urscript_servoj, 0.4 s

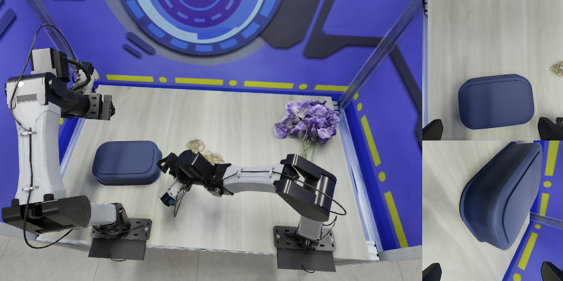R joints 69 106 59 13 0 -90, 183 161 102, 30 77 -56, 20 53 83, 92. L joints 12 78 99 -84 7 12, 279 351 311, 47 -2 -88, -2 -100 1, 91. Camera -130 -8 873, 50 3 -87, 5 -100 0
servoj([1.2024, 1.8570, 1.0382, 0.2196, 0.0046, -1.5727]) # right
rq_move(1) # right
servoj([0.2161, 1.3555, 1.7262, -1.4654, 0.1172, 0.2081]) # left
rq_move(3) # left

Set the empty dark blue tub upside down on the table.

servoj([1.2007, 1.8383, 1.0266, 0.2081, 0.0043, -1.5751]) # right
rq_move(0) # right
rq_move(0) # left
